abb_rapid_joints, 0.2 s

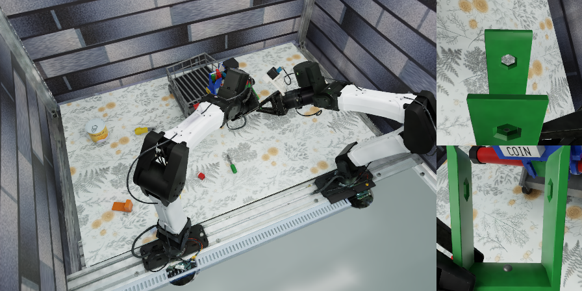R joints 23 62 39 -10 -32 11, 267 -96 186, 44 77 -47, 62 -64 -46, 17. L joints -52 89 72 -20 7 -50, 272 -67 213, 40 -68 -61, -25 -72 65, 24. Camera -344 303 955, 55 -22 -81, -38 -92 0
T_ROB_R: MoveAbsJ [23.0,62.1,38.9,-10.1,-32.0,11.4], vmax, fine, tool0;
T_ROB_R: g_MoveTo 16.8;
T_ROB_L: MoveAbsJ [-51.5,89.1,71.8,-20.1,6.7,-49.9], vmax, fine, tool0;
T_ROB_L: g_MoveTo 23.8;

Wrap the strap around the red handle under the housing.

T_ROB_R: g_MoveTo 30.6;
T_ROB_L: MoveAbsJ [-51.6,88.7,71.6,-19.9,6.8,-49.7], vmax, fine, tool0;
T_ROB_L: g_MoveTo 15.9;
